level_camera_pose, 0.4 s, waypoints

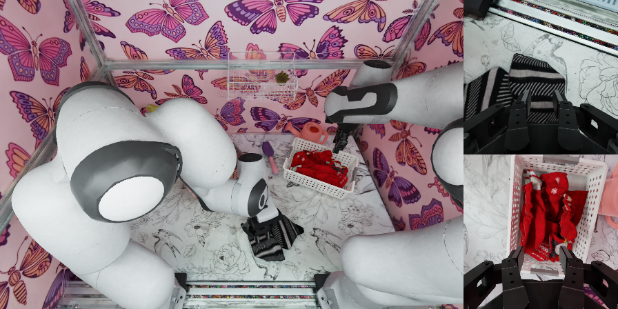R 396 658 596, 1 100 0, 32 0 95, 46. L 105 814 307, 17 93 -33, -93 4 -36, 30. Camera 890, 0 77 64, 100 0 0
R599665399501600500532500595046 L526704327517593467407504464030

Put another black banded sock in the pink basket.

L527712328517592466407504465030
